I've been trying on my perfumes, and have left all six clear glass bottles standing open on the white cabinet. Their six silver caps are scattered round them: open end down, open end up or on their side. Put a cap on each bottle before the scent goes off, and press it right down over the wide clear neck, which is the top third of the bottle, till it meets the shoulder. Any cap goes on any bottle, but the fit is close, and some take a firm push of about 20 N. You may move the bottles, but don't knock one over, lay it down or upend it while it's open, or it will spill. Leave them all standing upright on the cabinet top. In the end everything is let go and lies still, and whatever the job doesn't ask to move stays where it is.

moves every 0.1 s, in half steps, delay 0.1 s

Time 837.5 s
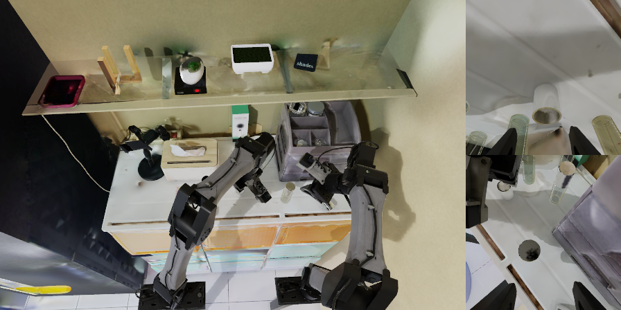C557 R557686345455578543557488581057 L506711358489598514424500434053

L493502493
L493500493
L495500493
L495500493
L495500493
L494508503500500500500
L494514516502502496500
L494530516
L498534518504502496500
L498534518
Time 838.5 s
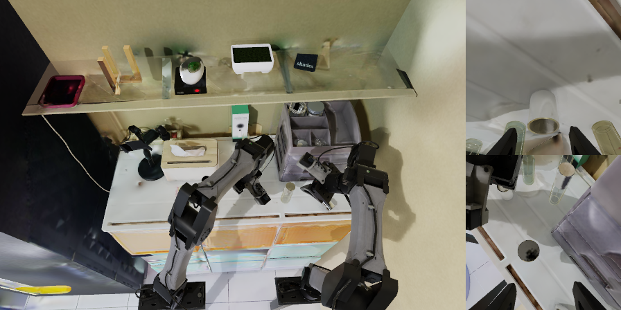C557 R557685345455578543557487581057 L505715358488598512424499435053

L502520518504500496500
L500518518
L497518514
L495520512500500498500
L495514512
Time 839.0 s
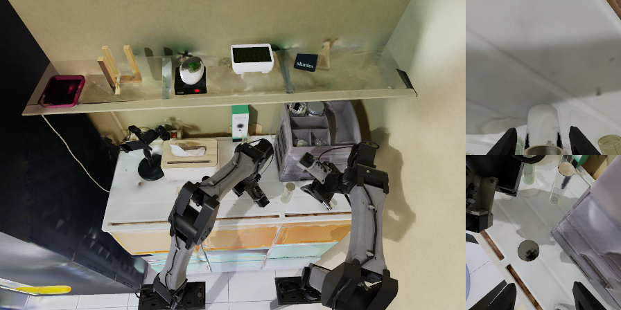C557 R558685345455578543557487581057 L505720358487598512424498435053

L497508514502500496495
L495508510500502498495
L495506508
L497502508
L502500504502500498493
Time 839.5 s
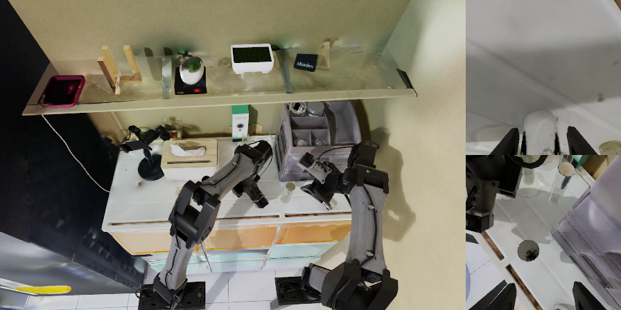C557 R558685345455578543557487581057 L504722358487598511424498435048

L506500503502500498493
L504500502502500498460
L506500503502500498460
L504500502502498498470
L504500502502498498470
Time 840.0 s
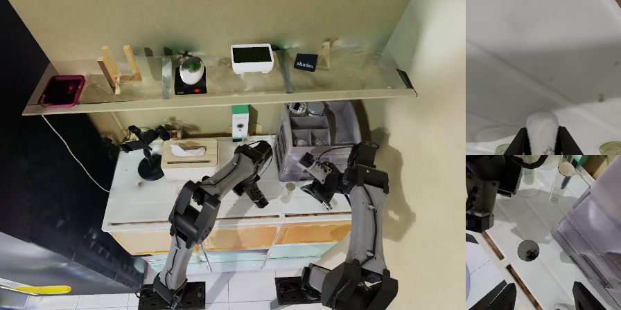C557 R558685345455578543557487581057 L504722358487598512425498434031

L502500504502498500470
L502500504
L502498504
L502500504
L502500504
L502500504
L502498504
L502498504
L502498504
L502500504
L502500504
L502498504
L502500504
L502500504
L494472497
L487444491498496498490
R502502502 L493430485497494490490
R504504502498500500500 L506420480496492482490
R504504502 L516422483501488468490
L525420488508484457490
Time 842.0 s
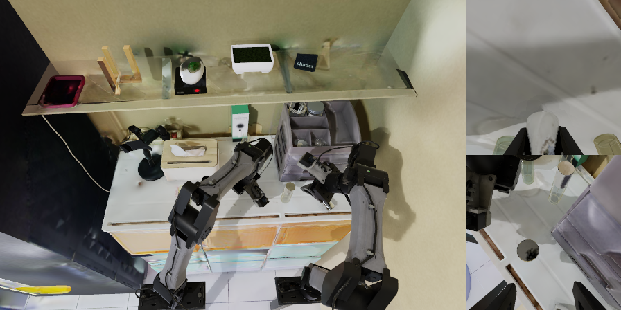C557 R558686346455578543557488581057 L505718357489599509426498433031

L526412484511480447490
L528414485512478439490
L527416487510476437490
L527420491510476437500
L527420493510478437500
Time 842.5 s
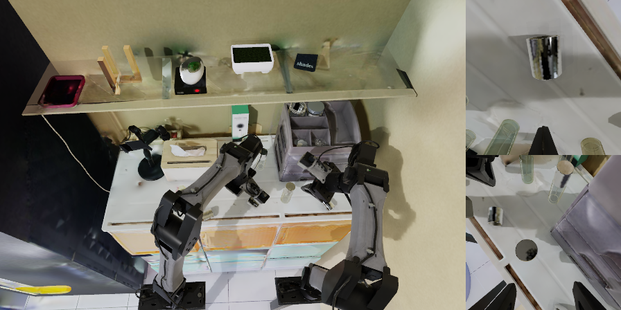C557 R558686346455579543557488581057 L505710353513598512438517423000

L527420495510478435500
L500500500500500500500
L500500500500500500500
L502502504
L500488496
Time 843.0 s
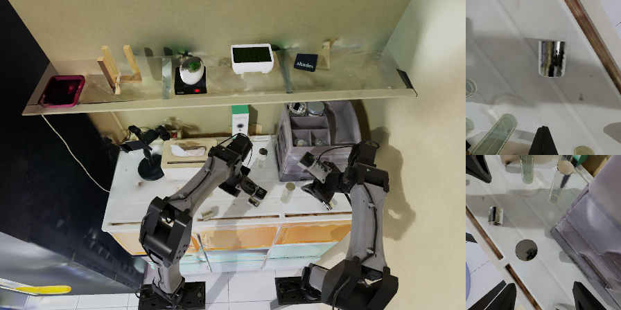C557 R558686346455579543557488581057 L504709352521597512446522418000

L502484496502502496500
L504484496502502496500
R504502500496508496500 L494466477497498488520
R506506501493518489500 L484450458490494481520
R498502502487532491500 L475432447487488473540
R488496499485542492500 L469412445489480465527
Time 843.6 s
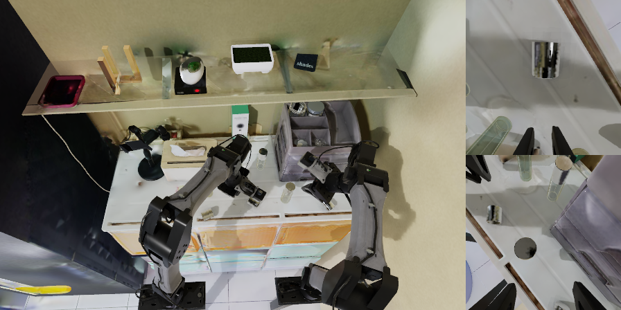C557 R558687346459581541561491579057 L502709350522597509449519416032

R476478504491552493496 L465400444492474459525
R473462511497558494500 L463398442490472455513
R485464515501550494500 L479420452492480463507
R486468519502554498500 L476424453492480461500
R480476516500558498500 L473426451492480457500
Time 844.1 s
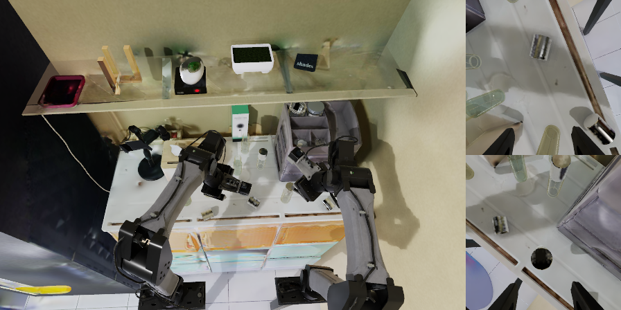C557 R551684344470586541577496564054 L493696344537592511468524409057

R483480514502546498500 L478436456494484463500
R480486518502550498500 L474424457496480459500
R478494524498556498500 L474420455496480457500
R465500511494560495500 L463418450495474451500
R464506500490564495500 L457414450497470449500
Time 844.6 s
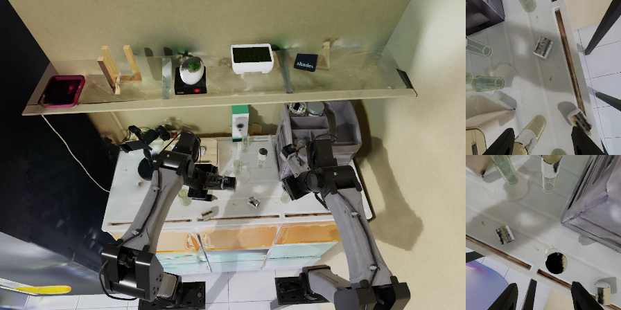C557 R541684344480590539589500545054 L482688341551584516490525404057

R470512497493570493500 L463416446499472450500
R475514493493570491500 L469418447499472448500
R476518498497570492500 L468424455503474450500
R478520502499570494500 L470428461505474452500
R482526504501570494500 L469430467508474457500
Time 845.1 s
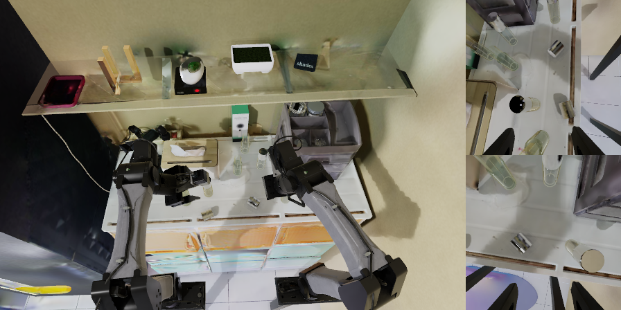C557 R531687342492593536598501519054 L470679336562573529518523404057

R481528506503570492500 L469432469510474459500
R481532506505568492500 L472438473512476463500
R483536506505566492500 L476444476511480467500
R484540502505566494500 L492450477512486475500
R480544502505564494500 L500454476514492479500
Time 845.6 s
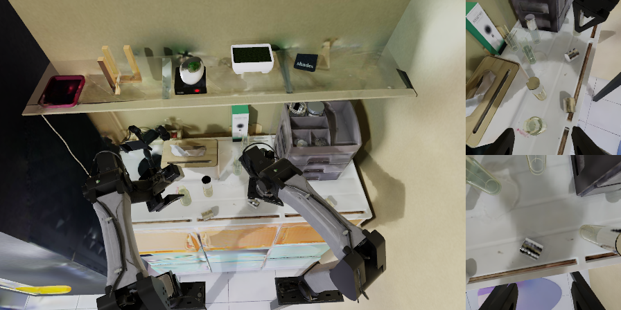C557 R522696341506595531598500481054 L457673334565562544544517412057

R478546502504562496500 L514458477514498485500
R482542504506556497500 L520462480513502487500
R491528505508544497500 L524464482513504489500
R495522512512534497500 L522466484513504491500
R496520516514528497500 L519468486513504491500
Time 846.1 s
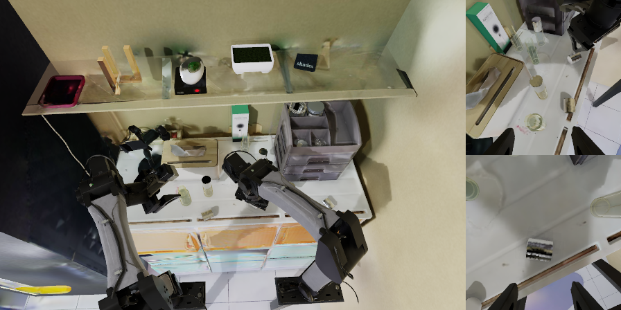C557 R517704340513596524590499457054 L456672333565560546547516413057

R494524518513522495500 L519468486513504491500
R494528518513518493500 L519470488513504491500
R498524516511514493500 L519470488513504491500
R503522514511512493500 L519470488513504491500
R507524513511510491500 L519468488513504491500
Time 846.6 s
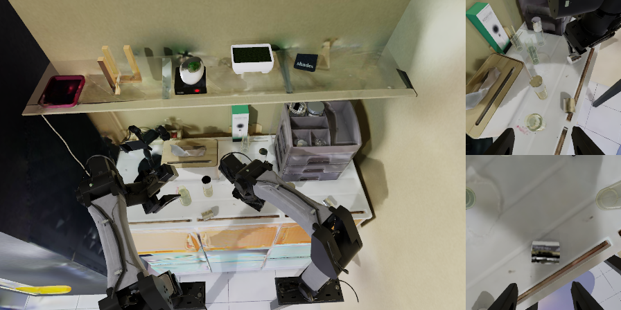C557 R515707342513596524585502447054 L456672333565560546547516413057

R509526511509510491500 L519468488513504491500
R513530507507508489500 L519468488513504491500
R518530504505506486500 L519468488513504491500
R518526504505506486500 L519470488513504491500
R518522504505506486500 L517472488513502493500
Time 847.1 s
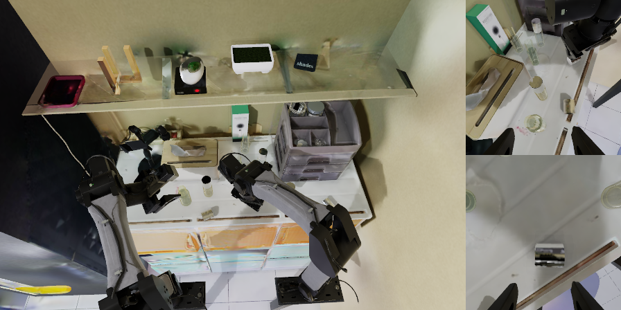C557 R515709343513596524584503445054 L457671333567558546546517413057

R518520506505506486500 L513478491509502495500
R518518506505504486500 L509484493507500495500
R518518504507504487500 L506488497505500494500
R516516504507504489500 L506490497504500496500
R518516504507504489500 L506490497
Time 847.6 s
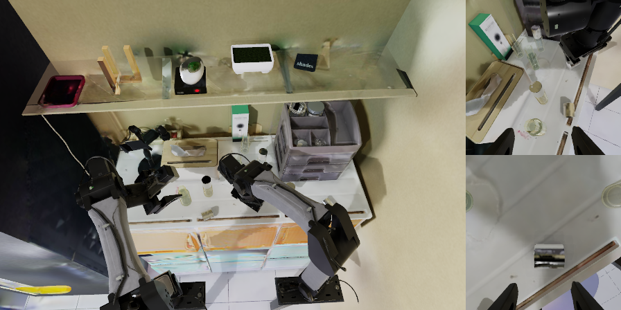C557 R515709343513596524583502445054 L458669332567557548546519413057

R518514504507504489500 L506490497
R518514504507504487500 L506490497
R518514504507504487500 L506490497
R518514504507504489500 L506490497
R518514504507504489500 L506490497
R518514504507504489500 L504494498
R516514504507504489500
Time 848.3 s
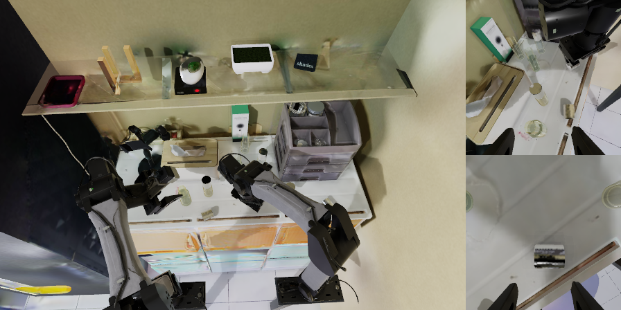C557 R515709343513596524583502445054 L458668332567556549546520413057

R516514504507504489500
R514510503505504488500
R512508505505502490500
R512508505505502490500
R512508503505502490500
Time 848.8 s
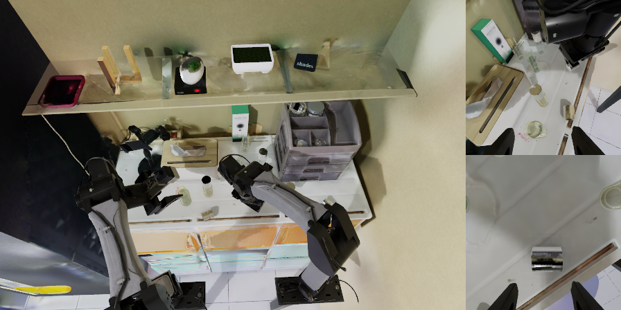C557 R516710343515596525583501444054 L459668332568555549546520413057

R510508503505502490500
R512508503505502490500
R510508503505502490500
R510508503505502490500
R510508503505502490500
R510508503505502490500
R510508503505502492500
R508508501503502492500
R506508501
R502506500
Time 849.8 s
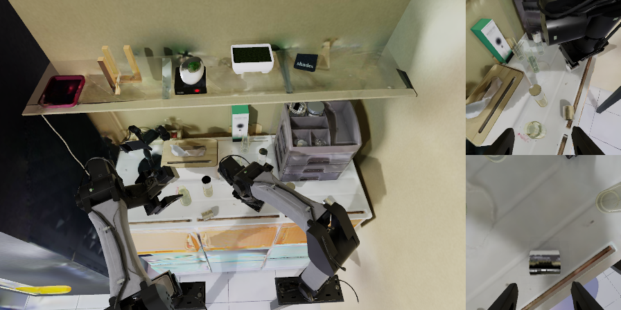C557 R517711343518595526582500443054 L459668332568555549546519413057

R502504500
hold
hold
hold
hold
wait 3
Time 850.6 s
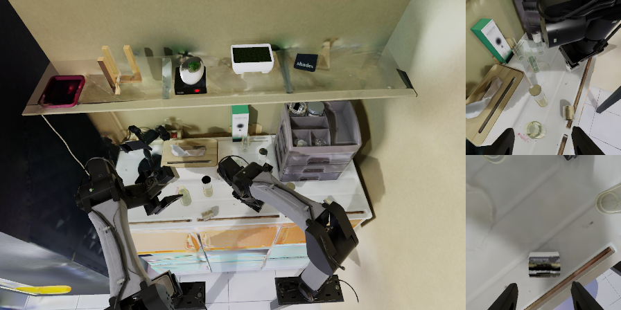C557 R517711343519595526582499443054 L459668332568555549546519413057

hold
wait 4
R490512499500496504500
R482522500497492508500
R482536502497492508500
R483542506499492510500
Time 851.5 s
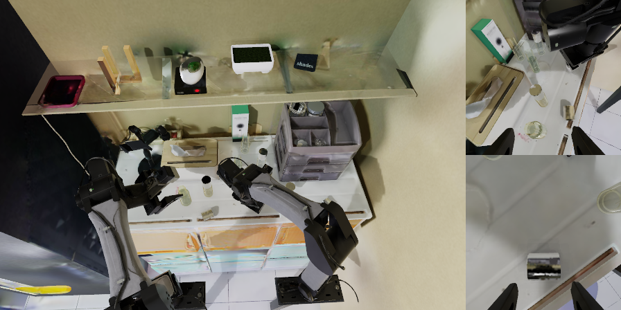C557 R517714343519595526583499444054 L459668332568555549546520414057

R483534504499492508500
R487530505497492508500
R489524507497494508500
R493524505497494506500
R496522502496496504500
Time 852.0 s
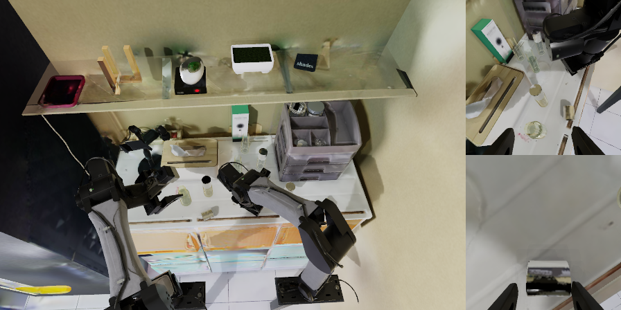C557 R516721343517595527584500445054 L459668332568555549546520414057

R498520502496496504500
R498514502496496504500
R500510500496496504491
R502506502496496502491
R502504502496496502493
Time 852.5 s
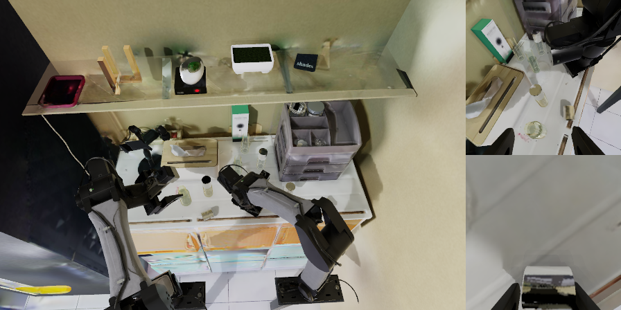C557 R516723343518595527584499446045 L459668332568555549546520414057

R502504502
R504502502
R504502502
R508500505500502500494
R511498509502504498494
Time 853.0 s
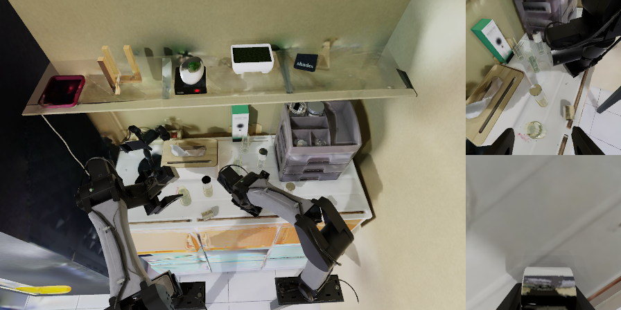C557 R516724343518595526584499446040 L459668332568555549546520414057

R511496509502504498460
R509496509502504500462
R509498507502504500464
R507498507502504500464
R507498507500504500464
R507496507
R507498507
R507496507
R507496507
R507496507
R507498507
R507496507
R505496507
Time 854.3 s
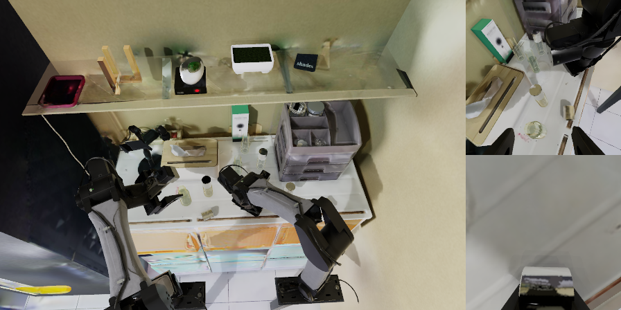C557 R517724344519594527584499446037 L459668332568555549546520414057

R504496504
R504496504
R504496504
R504496504
R504496504
R504496504
R502496504
R500496502
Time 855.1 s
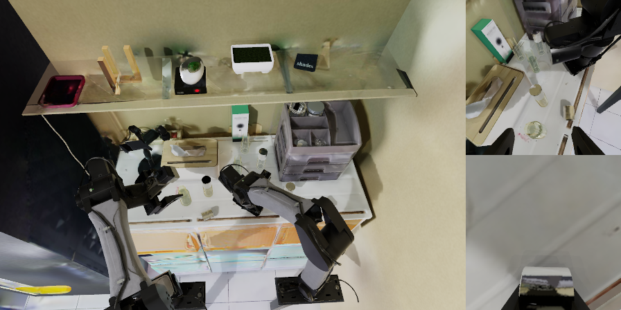C557 R517724344519594527583499445037 L459668332568555549546520414057

hold
hold
hold
hold
hold
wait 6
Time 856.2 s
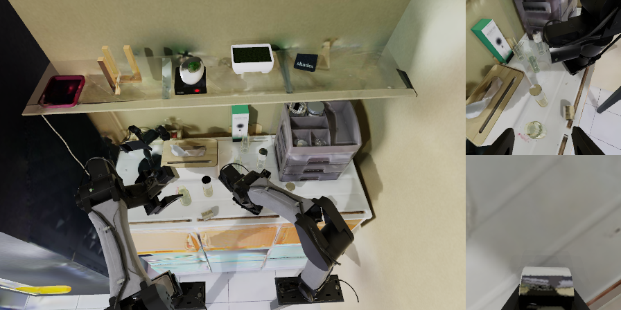C557 R517723345519594527583499445037 L459668332568555549546520414057

hold
R497480488498496502490 L502496500502502504500
R492458477494490503490 L504490502503504510500
R484446474493488507490 L515498508503508510500
R479440472493484511490 L523506512503510510500
R474436475494480522490 L535508511503512506500
R468434481495476528490 L539510510500510502500
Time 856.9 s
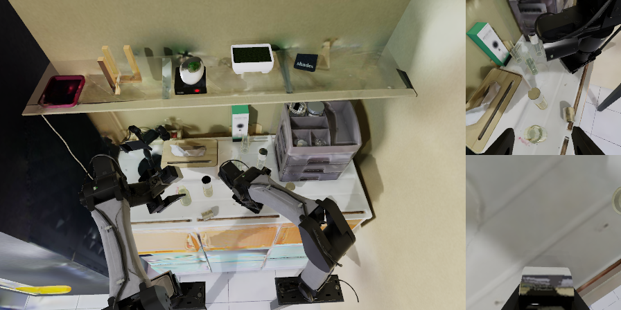C557 R516717343516596524585499447037 L462668333569556546541522411058

R457434484496468536490 L536512506498506500500
R449436487498462542490 L530510501498502500500
R447438491499458546490 L518506498500500502500
R440436494503456549490 L515502495500500504500
R430432497507454553490 L509498495
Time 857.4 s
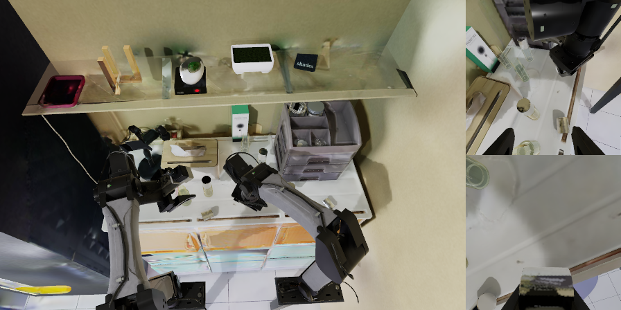C557 R511708340494598521591514461037 L468671333573555540538517409058

R424428501511454555490 L505498494
R419422506514454560490 L503498494503500506500
R419418508518454562490 L501498494503500506500
R419414508518452562490 L500498496503500506500
R419410506520452562490 L500498496503500506500
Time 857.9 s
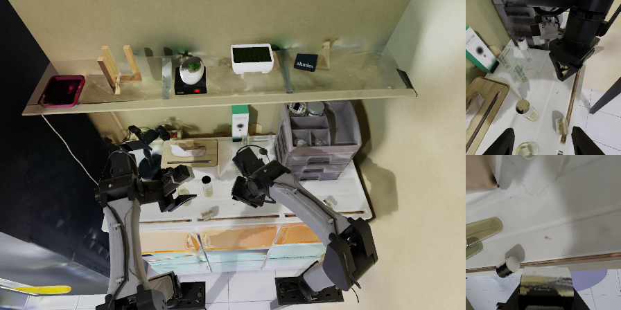C557 R504701339466593515591537479037 L468671333573555540538516409058

R421410502520452562490 L501498494503500506500
R426408499520452562490 L500498496503500506500
R428418499518454560490 L500498496503500506500
R428426501516454558490 L501496494503500506500
R430426501516454560490 L501498494503500506500
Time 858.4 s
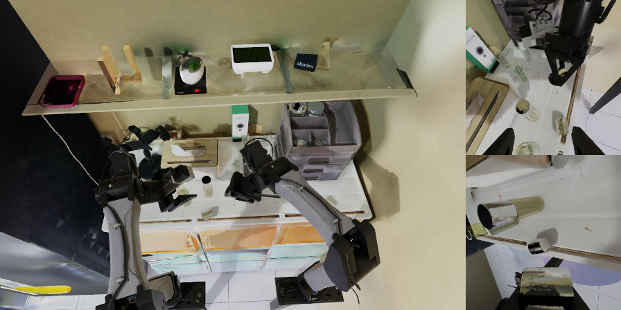C557 R496694338442581505581559496037 L468671333573555540538516409058

R432426501518454560490 L503496494503500506500
R434428502518454560490 L501498494503500506500
R436426498518454560490 L500498496503500506500
R436422498518454562490 L500498496503500506500
R440422496520456564490 L501498494503500506500
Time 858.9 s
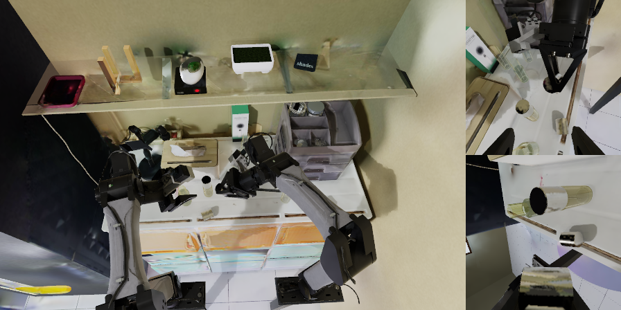C557 R489687338423564491563577510037 L468671333573555540538516409058

R444428497518458562490 L501496494503500506500
R448436495516458560490 L503498494503500506500
R448442493514460558490 L501498494503500506500
R453446491515462554490 L501498494503500506500
R463448490515470548490 L501496494503500506500
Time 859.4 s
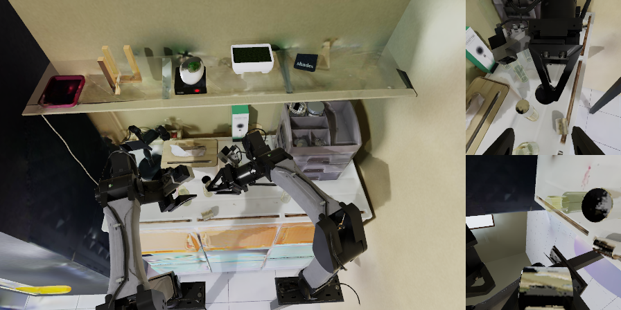C557 R482683337414545476541589517037 L468671333573555540538516409058

R466452495516474544490 L503498494503500506500
R468456497514476542490 L501498494503500506500
R470460499514476538490 L501498494503500506500
R472460497515478534490 L501498494503500506500
R477460494515482530490 L501496494503500506500
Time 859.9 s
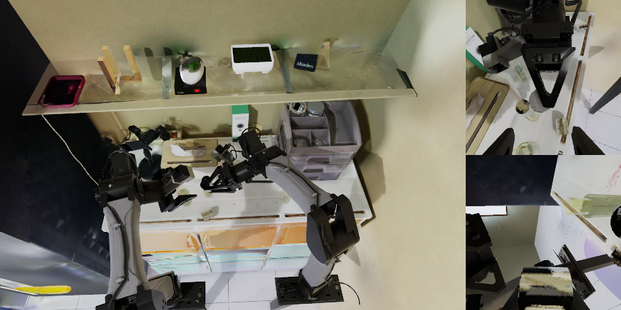C557 R479681339411535470529593521037 L468671333573555540538516409058

R483462490513486527490 L501498494503500506500
R487470491512488523490 L502496496
R489476493510490519490 L502498496
R491478493510490519490 L502498496
R491476493510490519490 L502498496
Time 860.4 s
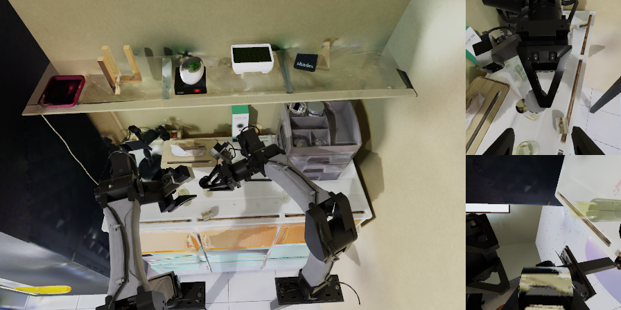C557 R478680339411533469527594522037 L468671333572556540537517409058

R489478493510490519490 L502496496
R489478491510490519490 L502498496
R489476491510490519490 L502496496
R489476491510490519490 L502496496
R489478491510490519490 L502496496
R489476491510490519490 L502498496
R489476491510490519490 L502496496
R489478491510490519490 L502496498
R489476491510490519490
R489476491510490519490
R489478493510490519490
R489476493510490519490
R489476491510490519490
R489478491510490519490
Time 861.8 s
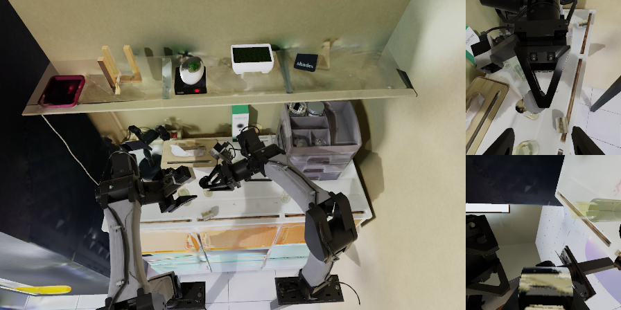C557 R478680339411533469527594522037 L469671333572556540537518409058

R489478491510490519490
R489478493510490519490
R489476493510490519490
R489476491510490519490
R489478491510490519490 L502504516502496498500
R489478491510490519490 L505508533502494496500
R489478491510490519490 L516520544499490494500
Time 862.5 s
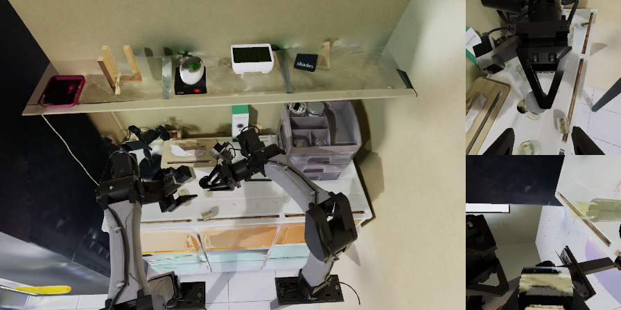C557 R478680339411533469527594522037 L469671334572556541538519409058

R489476491510490519490 L521530550495488491500
R489476493510490519490 L516526542495490493500
R491480493508492517490 L514522538497490494500
R491480493508492517490 L515522534497490494500
R491482493509492515490 L517528528494492495500
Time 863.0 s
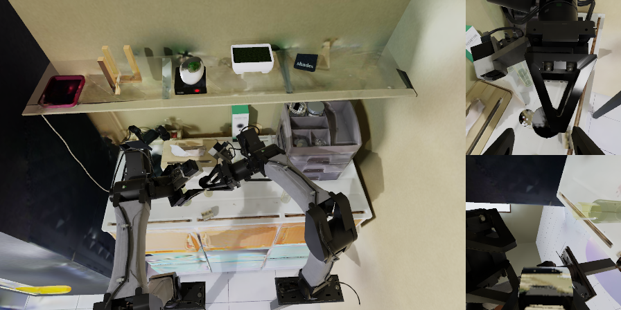C557 R478680339410532469526594523037 L474675340572554543542515410058

R493482491509492515490 L516524520494494497500
R493482491507492515490 L512518517
R493484491507492515490 L511520513498498500500
R493482491507492515490 L507518509
R493484491507492515490 L505516507498500500491
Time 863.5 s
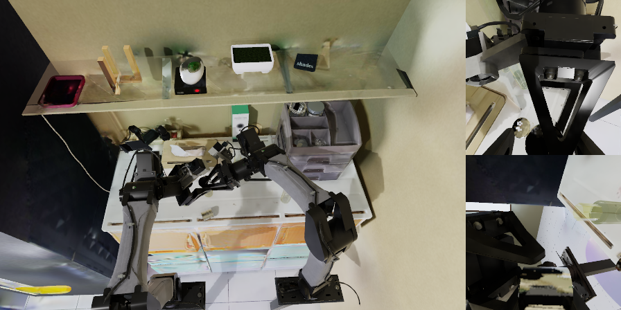C557 R478679339410532469525594523037 L478679341573555542543511410058

R493484491507492515490 L506516505498500500491
R493484491507492515490 L504514502498500500492
R493484489507492513490 L502514504
R493484489507492513490 L500510504
R493486491505492513490 L498508504
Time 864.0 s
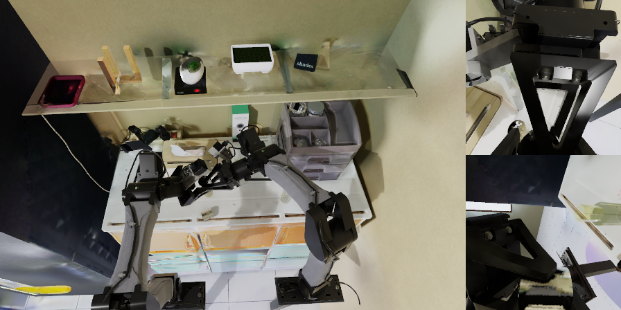C557 R478679339410531469524594524037 L479680341573555541543510410047

R493488491505494511490 L498506504502500500493
R493488491505494511490 L498504502502500500493
R495488489503494510490 L498504502502500500460
R495490487501494508490 L496504504502500500460
R495490487503494508490 L496504504502500500460
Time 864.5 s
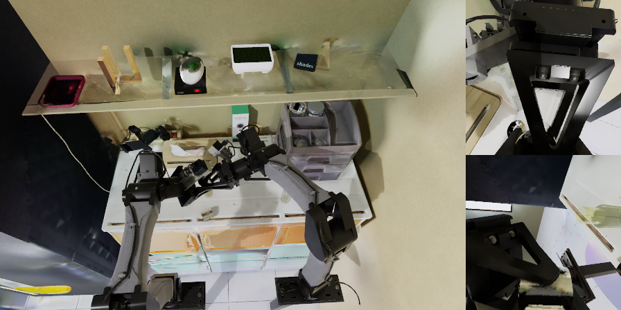C557 R478679339410530469523594525037 L479680341573555541542510410042

R495490487503494508490 L498504504500500500460
R495490487503494508490 L498504502500500500460
R495490487503494508490 L498504504
R495490487503494508490 L498504504
R495490489503494508490 L498504504
R495490489503494508490 L498504504
R495490489501494508490 L498504502
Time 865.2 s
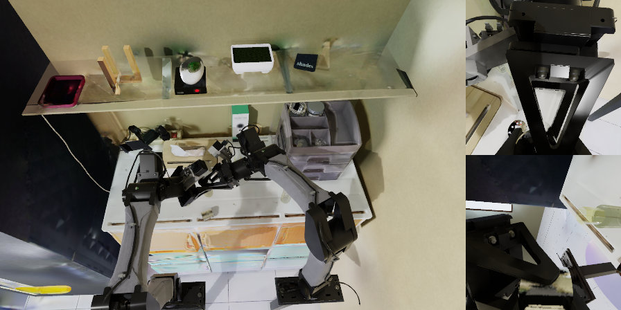C557 R478679339410530469523594525037 L479680341573555541542511410041

R495490489501494508490 L498504502
R495490489501494508490 L498504502
R497490490501494508490 L498504502
R495490489501494508490 L498504502
R497490490501494506490
R497490490501494506490
R497490490503494506490
R497490490503494506490
R497490490503494506508
R497488490503494506500
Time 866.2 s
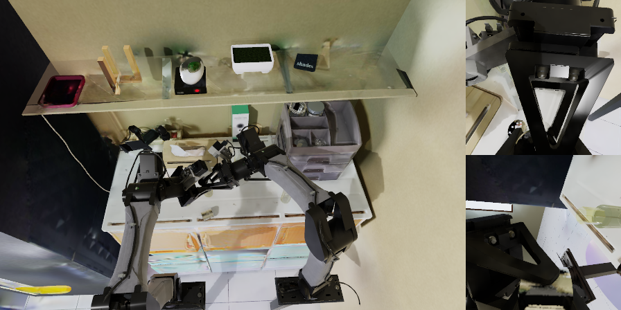C557 R478679339410530469522594525037 L479680341573555541542511410041

R497488490503494506500
R497488490503494506500
R497488490503494506508
R497488490503494506500
R495488489503494506500 L498502504498498500463
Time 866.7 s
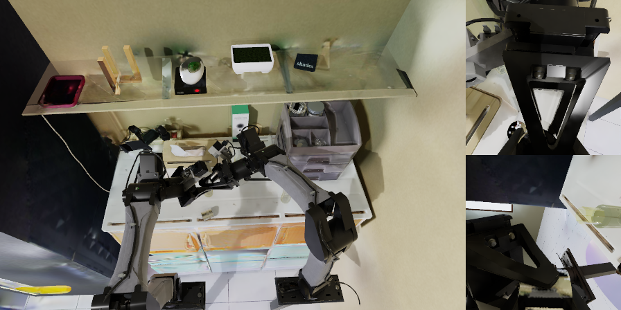C557 R478679339410530469522594525038 L479680341574554540540512409037

R495490489501494506500 L498502504498496500464
R495490489501494506500 L495500508498496502468
R495490489501494506500 L495500508498494502469
R495490489501494506500 L495500508498494502469
R495490489501494506500 L495500508
R495490489501494506500 L495500508
R495490489501494506500 L495500508
R495490489501494506500 L495500508
R495490489501494506500 L495500508
R495490489501494506500 L495500508
R495490489501494506500 L495500508
R495490489501494506500 L495500508
R495488489501494506500 L495500508
R495490489501494506520 L495500508
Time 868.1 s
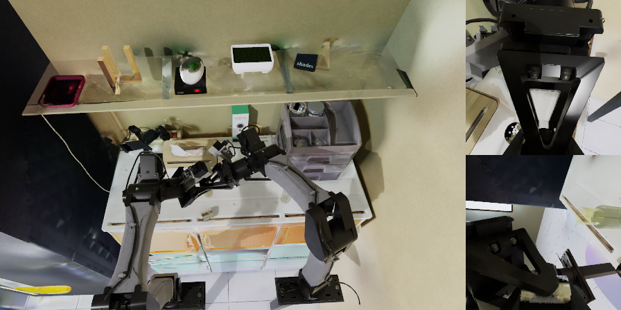C557 R478679340410530469522594525038 L480680340575554539540511409032

R495490489501494506520 L495500508
R497492490500496504512 L495500510
R499498494 L493500509503498506490
R499500494494500497500 L493500509505498507490
R499500492492500495500 L495500510505500507490
